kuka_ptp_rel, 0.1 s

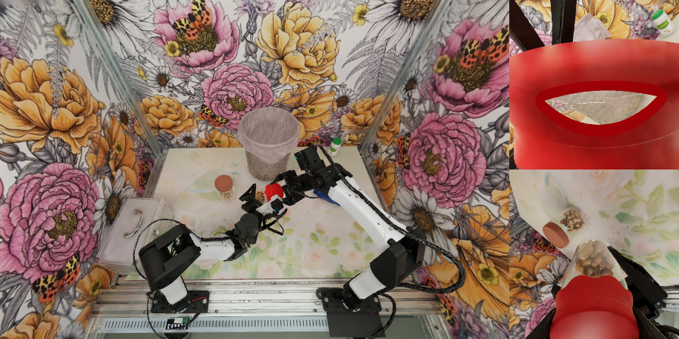R joints 29 92 89 -54 -28 92, 312 -47 245, 21 64 -74, -76 -37 -53, 65. L joints -55 98 39 57 -40 45, 333 7 199, 96 -27 -1, -20 -67 -72, 95. Camera -109 30 909, 62 1 -78, -1 -100 -1

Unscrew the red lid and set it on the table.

R: PTP_REL {A1 -0.04, A2 -0.09, A3 -0.11, A4 0.09, A5 -0.03, A6 0.04}
R: GRIP(50.4)
L: GRIP(95.4)
